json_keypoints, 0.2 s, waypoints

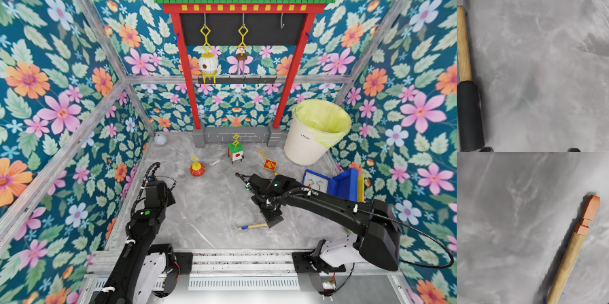R 171 -95 99, 0 1 -100, -89 -45 -1, 89. L 250 361 102, 62 27 -73, 44 -90 3, 44. Camera -46 62 799, 62 0 -78, 0 -100 0
{"right": {"points": [170.1, -96.2, 219.0, 219.1, -70.1, 99.5, 122.1, -119.6, 98.5]}, "left": {"points": [175.4, 327.8, 190.3, 264.2, 331.9, 103.6, 236.3, 389.6, 101.4]}}

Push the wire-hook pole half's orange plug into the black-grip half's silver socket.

{"right": {"points": [170.1, -96.2, 219.0, 219.7, -69.8, 99.5, 121.6, -119.9, 98.5]}, "left": {"points": [159.8, 355.2, 167.5, 243.1, 379.2, 78.6, 203.6, 430.2, 78.7]}}
